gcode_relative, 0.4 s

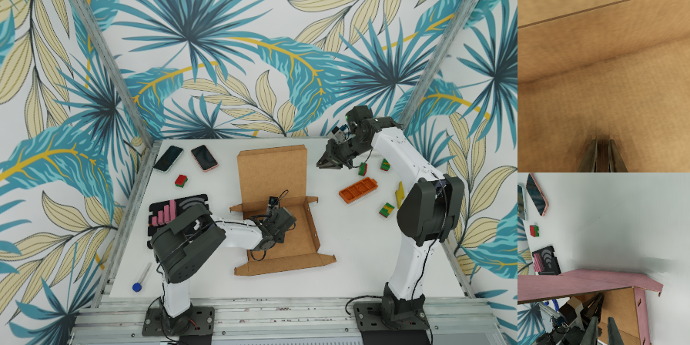R 425 -145 200, 18 59 -79, -7 -79 -60, 8. L 292 25 17, 60 -12 -79, -18 -98 1, 10. Camera -128 65 859, 62 0 -78, -2 -100 -2

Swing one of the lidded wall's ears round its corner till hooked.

T1 G91 G1 X3.2 Y-2.9 Z-34.1 A-2.6 B4.6 C-2.0 S0.0
T2 G91 G1 X0.0 Y0.0 Z0.0 A0.0 B0.0 C0.0 S9.4
